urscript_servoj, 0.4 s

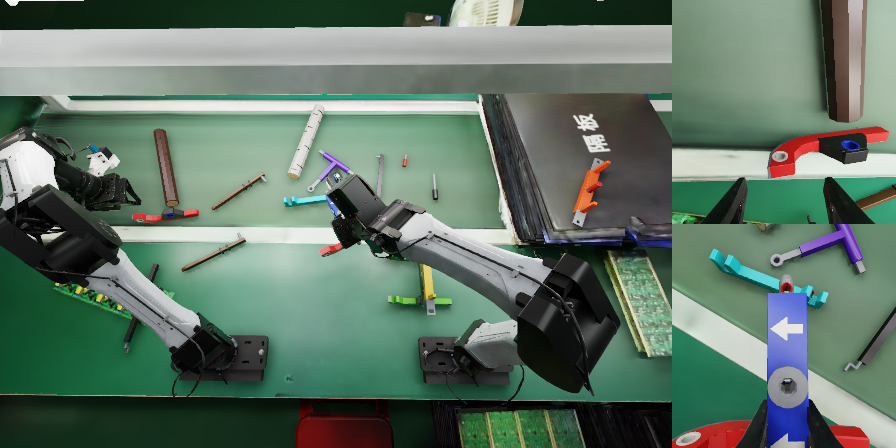R joints 46 91 60 -30 7 13, 283 -10 112, 42 25 -87, 51 -86 0, 26. L joints 43 132 117 -77 10 33, 342 546 85, 9 -15 -98, 16 -97 17, 56. Camera 3 5 773, 38 2 -92, 1 -100 -2
servoj([0.8033, 1.5920, 1.0556, -0.5313, 0.1300, 0.2291]) # right
rq_move(185) # right
servoj([0.7456, 2.3005, 2.0403, -1.3524, 0.1785, 0.5778]) # left
rq_move(104) # left

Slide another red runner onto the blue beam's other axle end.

rq_move(255) # right
servoj([0.7614, 2.3163, 2.0593, -1.4221, 0.1701, 0.5812]) # left
rq_move(102) # left
